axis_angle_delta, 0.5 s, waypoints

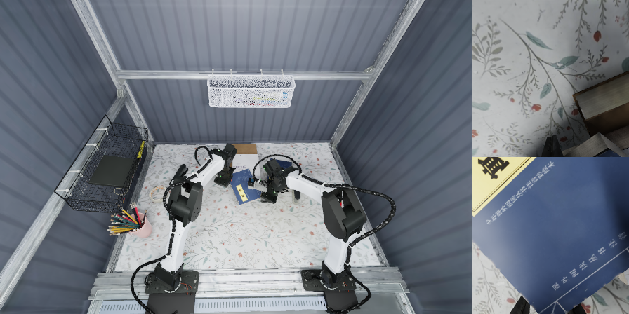R 336 -82 56, 6 32 -94, 93 -35 -6, 28. L 423 100 61, 10 -7 -99, 90 -41 12, 0. Camera -98 55 913, 63 -1 -78, -1 -100 0

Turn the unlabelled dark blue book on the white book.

right position: -1.1 2.4 1.4; rotation: 0.00 -0.16 -0.99 19.4; gripper: 2.8
left position: 1.6 -0.9 0.5; rotation: -0.66 -0.61 0.45 0.7
